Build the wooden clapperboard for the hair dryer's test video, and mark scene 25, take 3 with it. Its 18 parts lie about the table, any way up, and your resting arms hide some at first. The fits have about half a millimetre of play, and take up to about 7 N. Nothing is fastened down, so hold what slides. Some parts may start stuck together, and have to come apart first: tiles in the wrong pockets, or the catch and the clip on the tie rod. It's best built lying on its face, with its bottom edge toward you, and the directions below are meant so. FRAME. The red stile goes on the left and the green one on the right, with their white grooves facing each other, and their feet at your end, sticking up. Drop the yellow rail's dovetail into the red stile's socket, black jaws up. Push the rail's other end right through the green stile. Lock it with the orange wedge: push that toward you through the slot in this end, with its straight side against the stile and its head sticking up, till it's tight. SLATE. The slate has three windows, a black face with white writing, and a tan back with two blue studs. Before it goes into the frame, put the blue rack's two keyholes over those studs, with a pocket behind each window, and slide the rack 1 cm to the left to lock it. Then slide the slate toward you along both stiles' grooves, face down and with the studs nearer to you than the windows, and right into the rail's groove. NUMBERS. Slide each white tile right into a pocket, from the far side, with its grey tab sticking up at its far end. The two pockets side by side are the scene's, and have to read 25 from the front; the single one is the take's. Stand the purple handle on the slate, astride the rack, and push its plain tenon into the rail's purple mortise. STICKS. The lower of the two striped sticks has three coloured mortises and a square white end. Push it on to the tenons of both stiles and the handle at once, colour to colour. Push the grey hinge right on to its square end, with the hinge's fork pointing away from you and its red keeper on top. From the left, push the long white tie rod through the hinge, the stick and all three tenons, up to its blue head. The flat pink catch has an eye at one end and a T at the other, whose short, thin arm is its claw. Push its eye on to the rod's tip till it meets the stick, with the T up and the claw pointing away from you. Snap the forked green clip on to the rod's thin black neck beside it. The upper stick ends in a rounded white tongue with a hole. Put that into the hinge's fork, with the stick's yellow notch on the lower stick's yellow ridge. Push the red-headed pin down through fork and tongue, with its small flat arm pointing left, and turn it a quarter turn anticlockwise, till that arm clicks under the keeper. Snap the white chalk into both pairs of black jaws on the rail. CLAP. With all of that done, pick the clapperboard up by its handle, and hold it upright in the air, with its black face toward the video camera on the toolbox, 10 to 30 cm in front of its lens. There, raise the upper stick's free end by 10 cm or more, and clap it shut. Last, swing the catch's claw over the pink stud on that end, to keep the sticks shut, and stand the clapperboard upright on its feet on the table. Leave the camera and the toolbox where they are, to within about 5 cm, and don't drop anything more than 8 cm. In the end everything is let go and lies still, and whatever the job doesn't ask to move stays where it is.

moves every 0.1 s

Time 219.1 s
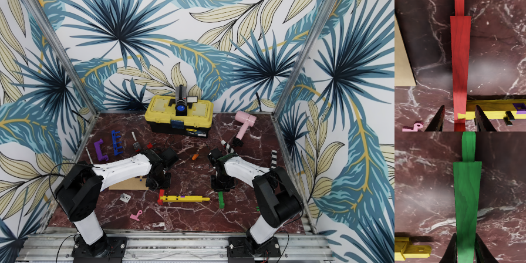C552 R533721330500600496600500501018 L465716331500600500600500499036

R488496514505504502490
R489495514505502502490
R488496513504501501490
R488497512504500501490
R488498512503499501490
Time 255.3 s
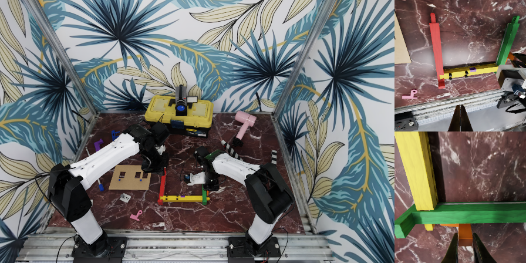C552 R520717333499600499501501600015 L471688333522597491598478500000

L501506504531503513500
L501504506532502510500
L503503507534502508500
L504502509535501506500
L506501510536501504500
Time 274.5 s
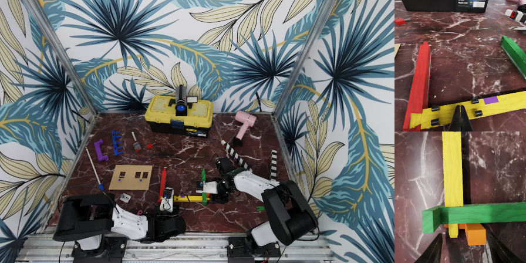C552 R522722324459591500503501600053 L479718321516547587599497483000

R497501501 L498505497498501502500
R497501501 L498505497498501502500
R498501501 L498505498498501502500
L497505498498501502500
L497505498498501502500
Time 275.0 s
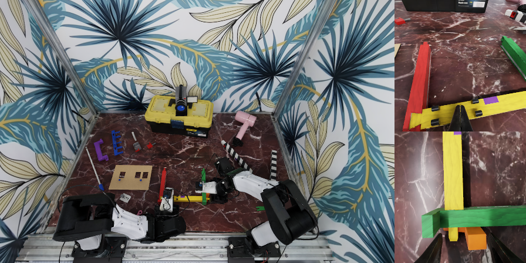C552 R521723324458591501502500600053 L479718321516547587599497483000

L498505498498501502500
L497505498498501502500
L498505498498501502500
L498505498498501502500
R501500500500500499467 L498505498498501502500
R501500500500500499467 L498505498498501502500
R501500500500500499482 L498505497498501502500
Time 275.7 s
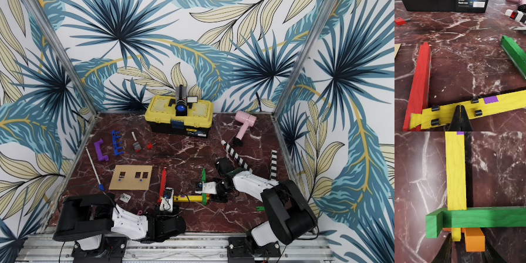C552 R521723324458591500501500600029 L479718321516547587599497483000

R501500501500500499491 L498505497498501502500
R501500502500500500491 L498505498498501502500
R501500502500501500491 L498505498
L498505498
L498505498498501502500
L498505498
L498505498498501502500
L498505498498501502500
L498505498
L498505498498501502500
L498505498498501502500
L498505498
L498505498498501502500
L498505498498501502500
L498505498498501502500
L498505498498501502500
L498505497498501502500
L498505497498501502500
R500499501500500500517 L498505498498501502500
R501499501501501500517 L498505498
R501498501501500500512 L498505498498501502500
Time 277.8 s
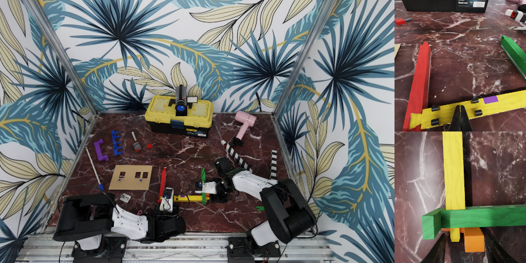C552 R521723324460591500503501600045 L479718321516547587599497483000

R501494501 L498505498498501502500
R502490500 L498505498
R504485500 L498505498498501502500
R507478499502498501500 L498501498498501502500
R508471499502497502500 L498496498
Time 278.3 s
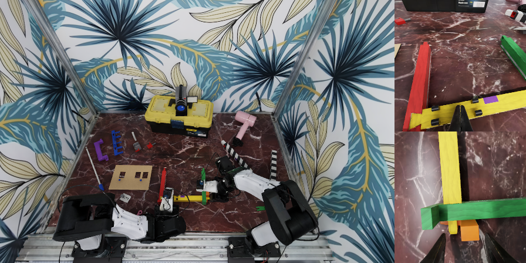C552 R523721325460592501505502600045 L479718321516547587599497483000

R510468498502496502500 L497493495498501502500
R510468496501495501500 L497489492
R507477492500494501500 L497485487
R503486490500494501500 L498481482
R501492490500495502500 L501468481502498496540
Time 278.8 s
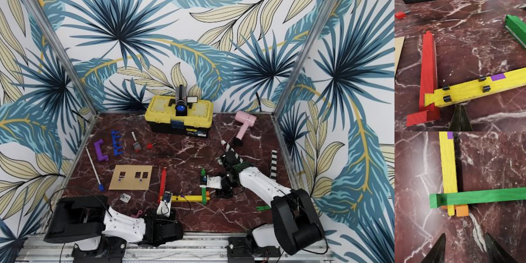C552 R526714325461592501506501600045 L474720315513555582597509478007

R500493493501495502500 L506450486505496490540
R499493495502495503500 L513433496507495486540
R499493495502495503500 L513427503508494486526
R498494496501496503500 L510426507508494488518
R498497496500497502500 L509440508509495489506
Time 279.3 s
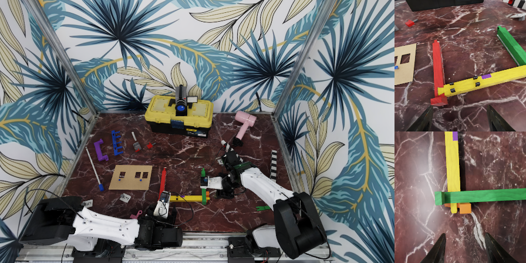C552 R526712325460592502502499600045 L474706311513557581597508479064

R498499497 L506439509508496491500
R498500498 L504437511507497493500
L506427513507497492500
L508436511507498490500
L500441517504499498500
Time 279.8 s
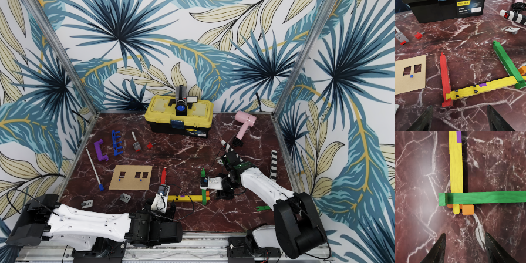C552 R526712324459591500501500600045 L473692311511558580597510479064

L491445522501500506500
L495449521501500503500
L493451522500502505500
L490458523498503508500
L487460529495504511500
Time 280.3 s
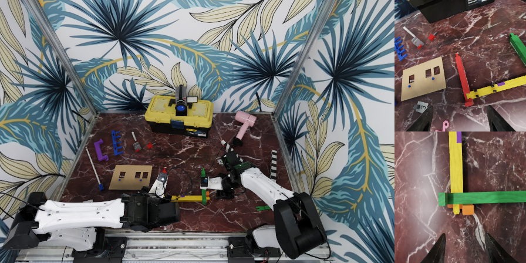C552 R526712324459591500501500600045 L466684318499568573593527476064

L487461531494505511500
L488467531492506511500
L488471533491507511500
L489476536490509511500
L488478538489510509500
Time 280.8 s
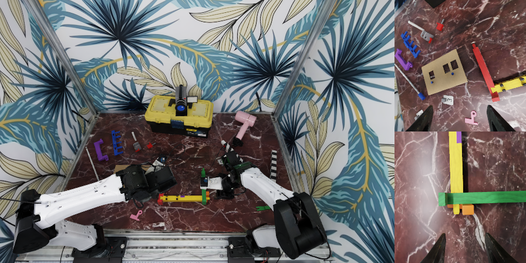C552 R526712324459591500501500600045 L457680327484582555584540465064

L488480542488511507500
L488481545488511505500
L496481536495510501500
L496483537496511499500
L493484541496512497500
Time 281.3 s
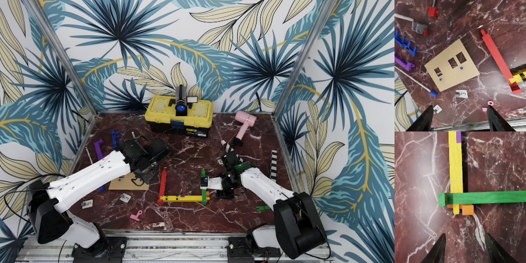C552 R526712324459591501501500600045 L450682337479592532577536447064

L493483545498510496500
L489486550499509495500
L490487549500512494500
L487489552499512494500
L483490555501512493500
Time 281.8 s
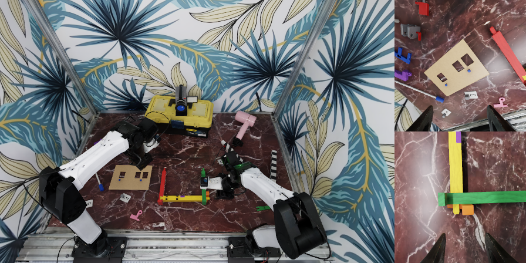C552 R526712324459591501502500600045 L442686350485598514573521435064

L482492555502513492500
L480493554503513491500
L487489544507511493500
L486490544509511493500
L483491545509512493500
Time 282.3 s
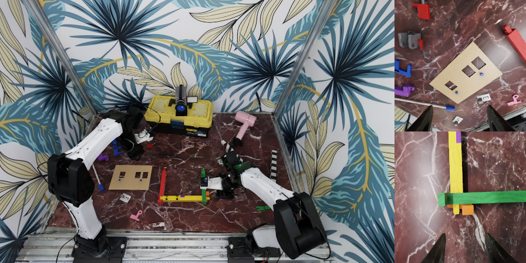C552 R526712324459591501502500600045 L434690360496600502568505427064

L479493553510512492500
L480492548511508495500
L479493545511509495500
L478493546512510494500
L473496551513511492500
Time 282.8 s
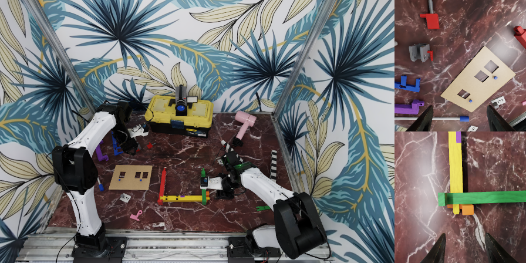C552 R526712324459591501502500600045 L426695370507600498561494421064

L475494543513508495500
L474496542514508495500
L474495544515510495500
L470498550516511494500
L473496543515508497500
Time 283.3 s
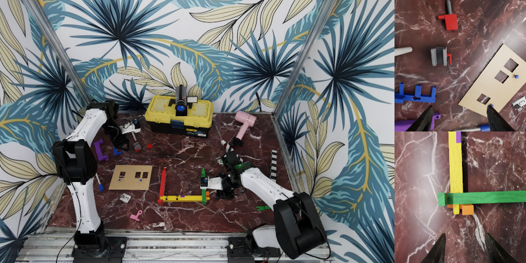C552 R526712324459591501502500600045 L416701379519598497554487417064

L471498539515508497500
L471499539516509496500
L466501545517509495500
L470499539516507498500
L468502536516507499500
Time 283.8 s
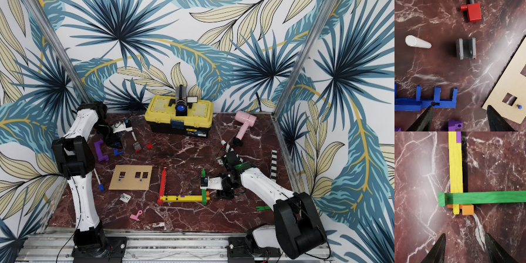C552 R526712324459591501502500600045 L406708386529596499547485413064

L469502535517508499500
L466504540518508498500
L469502536517506499500
L470501532516506501500
L475498529515506501500
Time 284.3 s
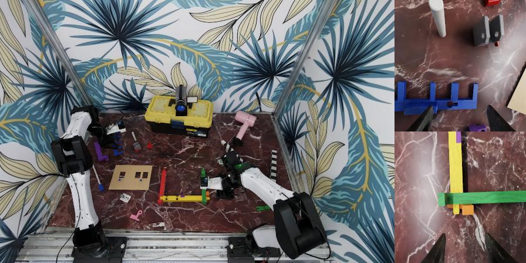C552 R526712324459591501502500600045 L398715391537593502541486410064

L478495531516505502500
L478496528515504502500
L479495524513503503500
L480493525513503504500
L481492524513502504500
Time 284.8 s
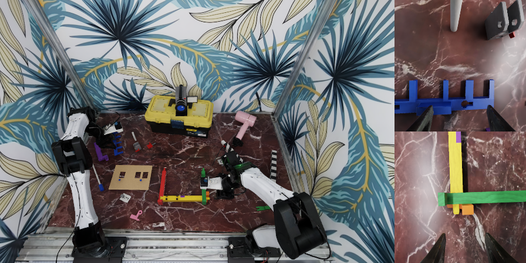C552 R526712324459591501502500600045 L394718395541591505536489408064

L482492522512502504500
L482492522511502504500
L481493523512502505500
L483491520511501505500
L485491517510501506500
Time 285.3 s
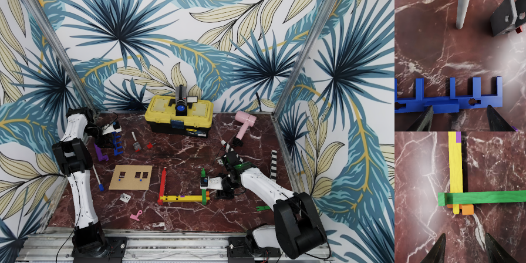C552 R526712324459591501502500600045 L392719396543590507534491407064

L486491517509500506500
L487491517509500506500
L487491517509500506500
L487491517509500506500
L488491516509500506500
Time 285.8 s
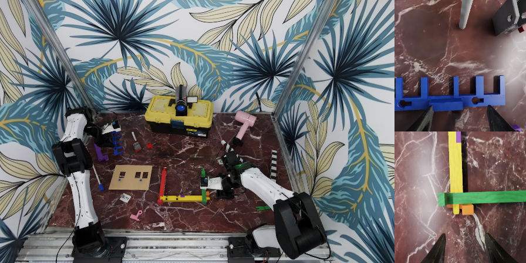C552 R526712324459591501502500600045 L391718398542590510534494406064

L489493513507500505500
L492496508504500504500
L495496505502500503500
L498499501
L500503498
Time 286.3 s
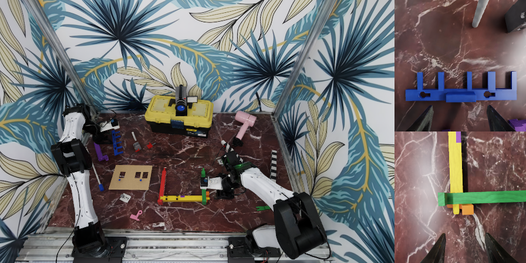C552 R526712324459591501502500600045 L389716401539591515534501406064

L501504497
L502503498
L502503498
L502503498
L502501498
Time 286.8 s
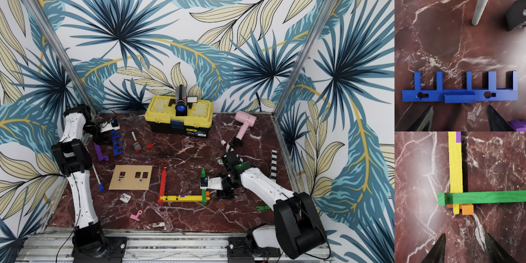C552 R526712324459591501502500600045 L388717401539591514534500406064

L502499499
L501499499
L501499499
hold
hold
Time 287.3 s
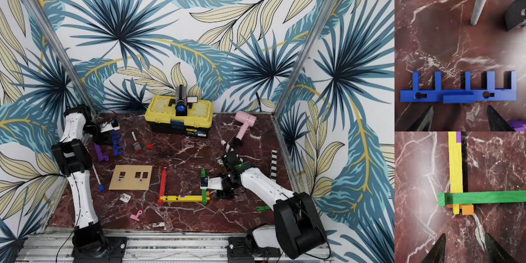C552 R526712324459591501502500600045 L389718401539591514534499406064

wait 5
L501503502
L502507502500500501500
L502510503
L501510502
L500512501
L502514500
L503515501
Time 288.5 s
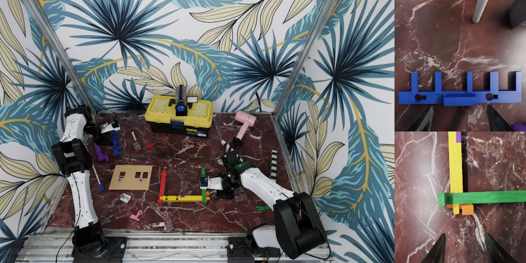C552 R526712324459591501502500600045 L389720401539591514534500406064

L504514502
L503510503
L502508501
L500507500
L500505500
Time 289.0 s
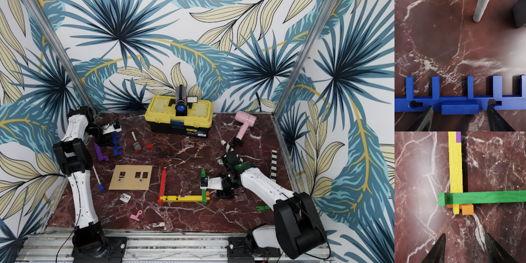C552 R526712324459591501502500600045 L390722401539591514534500406064

L500504500
L500504500
L500503500
hold
hold
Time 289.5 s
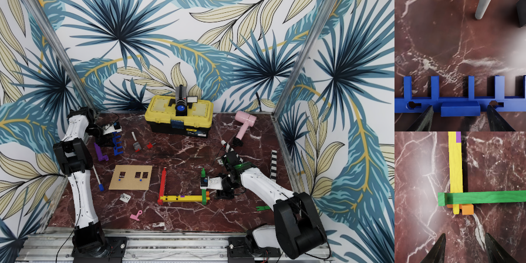C552 R526712324459591501502500600045 L389723401538591514535500406064

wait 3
L501499500
L502499500
L502499500
L502499500
L501498500
L500498501
